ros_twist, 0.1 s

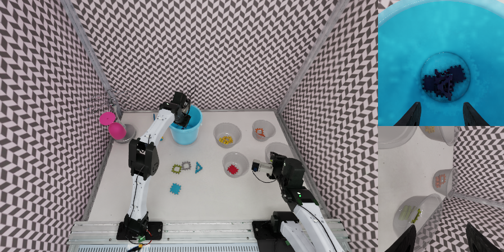R 276 -319 157, 87 -8 -48, 48 -3 87, 64. L 518 117 164, 46 -16 -87, -44 -89 -7, 54. Camera -103 74 892, 63 1 -78, 0 -100 -1

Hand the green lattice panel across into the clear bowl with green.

right_twist: {linear: {x: 0.000, y: 0.000, z: 0.000}, angular: {x: 0.00, y: 0.00, z: 0.00}}
right_gripper: {position: 0.064}
left_twist: {linear: {x: -0.153, y: 0.084, z: 0.148}, angular: {x: -0.10, y: 0.08, z: 0.16}}
left_gripper: {position: 0.080}
